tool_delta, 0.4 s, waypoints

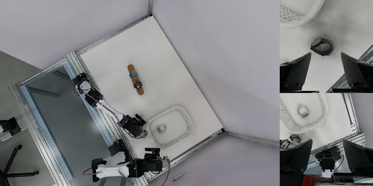R 99 1156 -274, 55 83 5, 10 0 -100, 85. L -13 1335 -69, 42 90 -12, -59 17 -79, 84. Camera 1397, 1 99 12, 100 -1 0

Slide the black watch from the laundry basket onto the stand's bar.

R500500500500500500499 L492493524505497501501
